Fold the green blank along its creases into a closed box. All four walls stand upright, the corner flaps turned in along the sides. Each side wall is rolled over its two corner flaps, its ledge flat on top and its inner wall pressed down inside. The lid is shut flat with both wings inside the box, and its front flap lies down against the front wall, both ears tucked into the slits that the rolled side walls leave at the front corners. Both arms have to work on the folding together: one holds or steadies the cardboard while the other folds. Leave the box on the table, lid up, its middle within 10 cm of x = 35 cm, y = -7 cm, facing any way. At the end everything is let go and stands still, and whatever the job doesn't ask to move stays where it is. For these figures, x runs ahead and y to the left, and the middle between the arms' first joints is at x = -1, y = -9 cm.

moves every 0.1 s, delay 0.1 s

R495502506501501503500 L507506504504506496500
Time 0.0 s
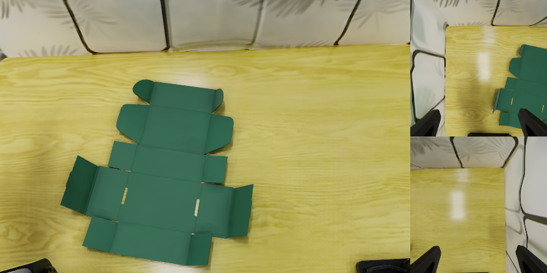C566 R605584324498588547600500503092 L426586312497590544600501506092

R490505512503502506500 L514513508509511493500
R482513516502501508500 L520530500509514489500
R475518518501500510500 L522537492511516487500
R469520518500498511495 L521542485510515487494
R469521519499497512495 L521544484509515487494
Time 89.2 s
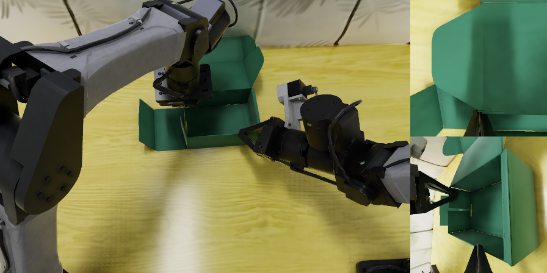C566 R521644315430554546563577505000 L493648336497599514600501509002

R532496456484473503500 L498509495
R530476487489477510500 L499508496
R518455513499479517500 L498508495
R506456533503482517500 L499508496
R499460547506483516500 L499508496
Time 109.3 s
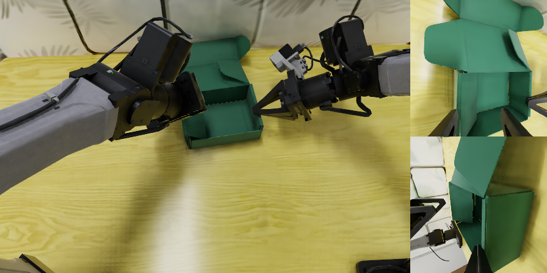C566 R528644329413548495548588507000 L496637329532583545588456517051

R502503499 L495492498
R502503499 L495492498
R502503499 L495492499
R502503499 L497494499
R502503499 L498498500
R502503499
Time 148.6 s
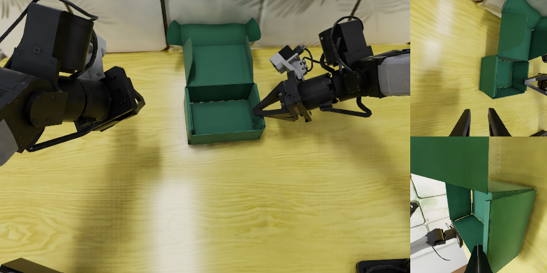C566 R528644328413549495548587506000 L475621318534583545587455517024

R502502501 L498472485514487519514
R502502501 L504468491514491512510
R502502501 L506467502513495504515
R502502501 L508466509513497497510
R502502501 L502470513512496496510
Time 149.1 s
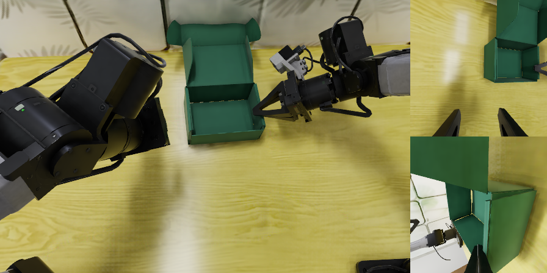C566 R528644328413549495548587506000 L482619308519585549595472512047

R502502501 L499472513511495496506
R502502501 L498472514511495496500
R502502501 L499472514511495496500
R502502501 L499472513511495496500
R502502501 L499472513511495496500
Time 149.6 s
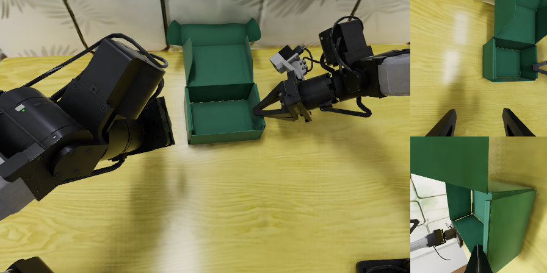C566 R528644328413549495548587506000 L482619308519585549595472512055

R502502501 L499474513510495496500
R502502501 L499481511508495497500
R502502501 L499490508505496498500
R502502501 L499497505503498499500
R502502501 L500499502
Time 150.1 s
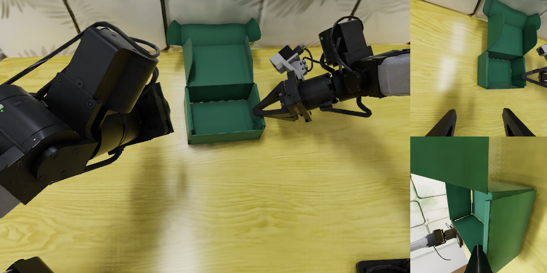C566 R528644328413549495548587506000 L482612311520580557594468513055

R502502501
R502502501
R502502501 L500503499
R502502501 L500503499
R502502501 L500503499
R502502501 L500503498
R502502501 L500503498
R502502501 L500503498
R502502501 L499504499
R502502501 L499503499
R502502501 L500503498
R502502501 L500503498
R502502501 L500503499
R502502501 L499502499
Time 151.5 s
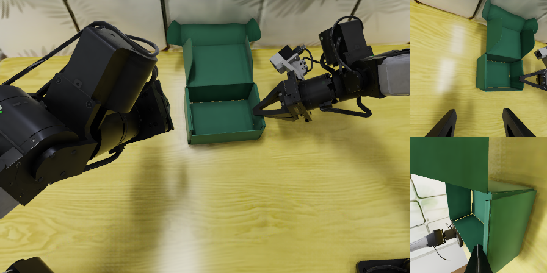C566 R528644328413549495548587506000 L482612311520579558593467513055

R502502501
R502502501
R502502501
R501502502501501499500 L514498502499511491500
R501502503 L528496505498523481500
R500503503 L523499513497526474500
R500504503 L517500518497527471500
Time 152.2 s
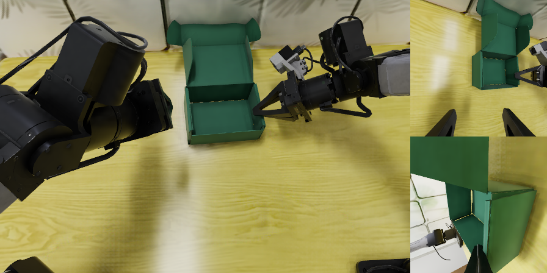C566 R528644328413549495548587506000 L483613313531578554591458508055

R500505503 L508506521496524472495
R499506503 L504511522495523473495
R500506502 L501515523494521474489
R500507502 L498514524494519474491
R500507501 L499513528496517474487
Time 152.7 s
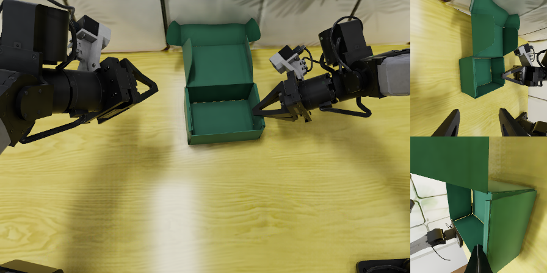C566 R528644328413549495548587506000 L478619324560569540574433503045

R500507501 L499510534499515474491
R500507501 L504507541503514474487
R501507501 L507506546506513474491
R501507501 L510511545504512475487
R501508501 L509516543501511475492
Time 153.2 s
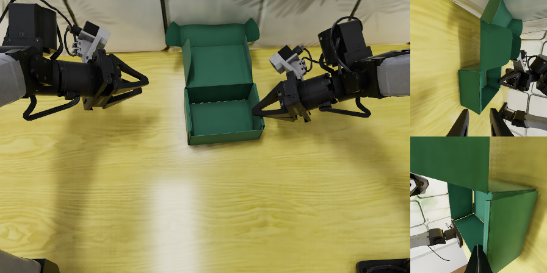C566 R528644328413548495548587506000 L475632337580553528554416505024

R501507501 L507516539500508480489
R501507501 L504515534499505484492
R501508501 L505509526500502490492
R501507501 L506506522501500494500
R501507501 L511505518501500494492
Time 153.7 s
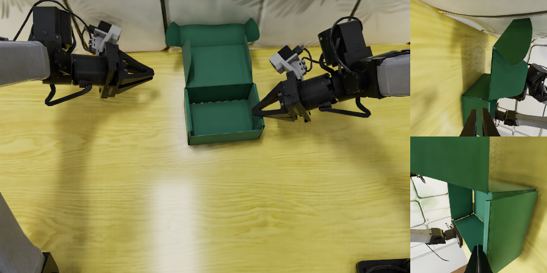C566 R528644328413548495548587506000 L477641350588540523540409505006

R501507501 L516508518501500494495
R501507501 L520514514500501494500
R501507501 L524518509498502494500
R501507501 L521519505497502495500
R501507501 L516521501495502496500
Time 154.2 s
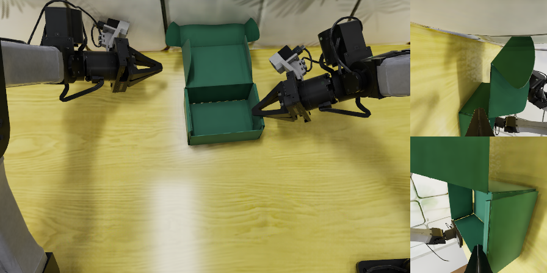C566 R528644328413548495548587506000 L482643355590536526537407502000

R501507501 L513519500495501498500
R501507501 L513517500494500499500
R501507501 L518515501495499499500
R501507501 L521515501495499499500
R501507501 L523516500495500499500
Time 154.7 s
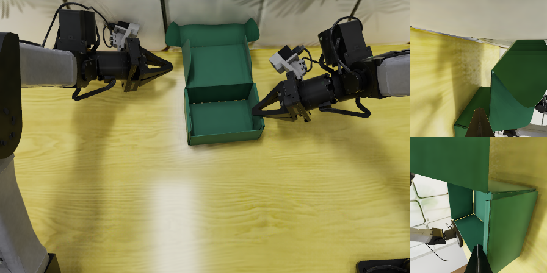C566 R528644328413548495548587506000 L487645356590535526535407503000

R501507501 L524517499495500499500
R501507501 L521515497495502498500
R501507501 L519513496495503497500
R501507501 L514505497496504494500
R501507501 L511498498498504491500
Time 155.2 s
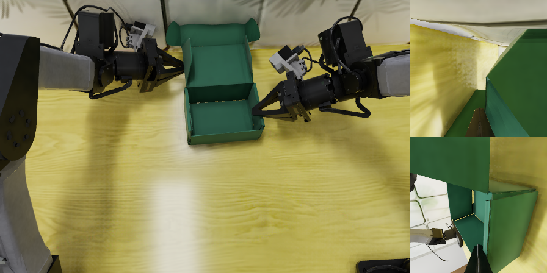C566 R528644328413548495548587506000 L494645356591534524534406504000

R501507501 L509492499499504488500
R501507501 L509489497499505486500
R501507501 L507490495497505487500
R501507501 L506491493497505489500
R501507501 L504493489496506492500
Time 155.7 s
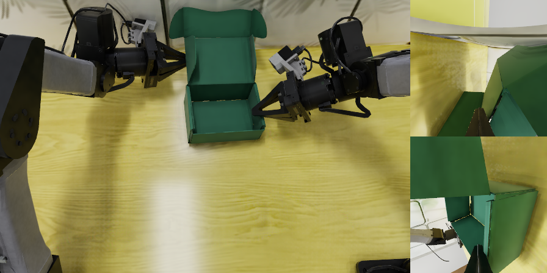C566 R528644328413548495548587506000 L496639357594524525524403503000

R501507501 L504495486496507493500
R501507501 L504495483495508495500
R501507501 L504493480496509496500
R501507501 L504489479497509497500
R501507501 L503485478498509498500
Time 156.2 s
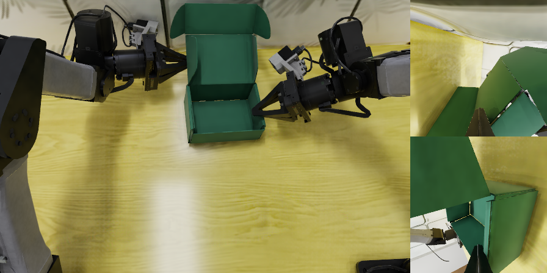C566 R528644328413548495548587506000 L497638354596520521519402507000

R501507501 L504481477499510498500
R501507501 L504481476500510498500
R501507501 L504484475500509498500
R501507501 L504488474500508498500
R501507501 L505490477499507498500
